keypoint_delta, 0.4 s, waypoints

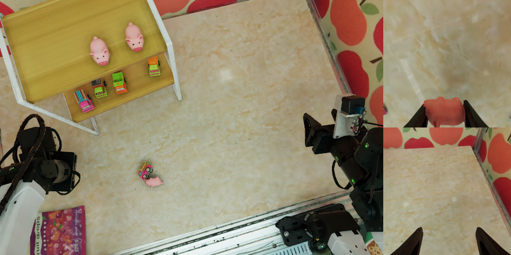R 318 587 138, -10 57 81, 99 -1 13, 70. L -359 723 9, -21 98 3, 5 -2 100, 44. Camera 769, 0 98 19, 100 0 0

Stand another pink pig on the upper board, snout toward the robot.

R500500500505500501496500500 L425500567628488503656485514
